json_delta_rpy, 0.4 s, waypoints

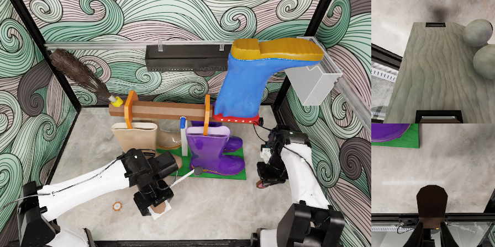R 201 -344 155, -7 1 -100, -1 -100 -1, 22. L 118 46 160, -14 -15 -98, 56 -83 4, 67. Camera -127 -56 888, 64 1 -77, 0 -100 -1

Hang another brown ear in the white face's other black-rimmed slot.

{"right": {"position": {"x": 0.1, "y": 0.0, "z": 0.0}, "rotation": {"roll": 0.0, "pitch": -0.1, "yaw": 0.0}, "grip": 0.18}, "left": {"position": {"x": 10.3, "y": -7.3, "z": -19.3}, "rotation": {"roll": 8.9, "pitch": -18.7, "yaw": -7.8}, "grip": 0.28}}
